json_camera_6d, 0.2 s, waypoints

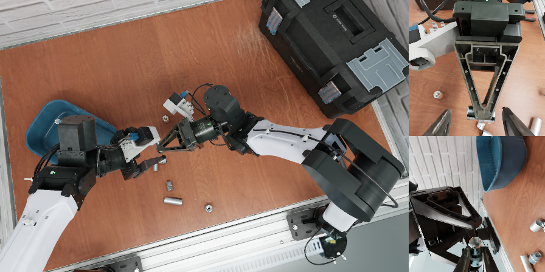R -101 28 644, -91 40 10, 17 15 97, 15. L -120 27 642, 73 -19 65, 40 89 -20, 54. Camera 768, 0 -21 -98
{"right": {"position": [-0.101, 0.028, 0.644], "rotation": [-0.373, -0.904, 0.208, 0.173, 0.153, 0.973], "gripper": 0.015}, "left": {"position": [-0.120, 0.027, 0.642], "rotation": [0.548, -0.407, -0.731, 0.402, 0.894, -0.196], "gripper": 0.054}}

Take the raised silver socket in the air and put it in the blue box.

{"right": {"position": [-0.101, 0.028, 0.643], "rotation": [-0.382, -0.899, 0.212, 0.174, 0.156, 0.972], "gripper": 0.000}, "left": {"position": [-0.115, 0.029, 0.640], "rotation": [0.538, -0.396, -0.744, 0.394, 0.898, -0.193], "gripper": 0.054}}
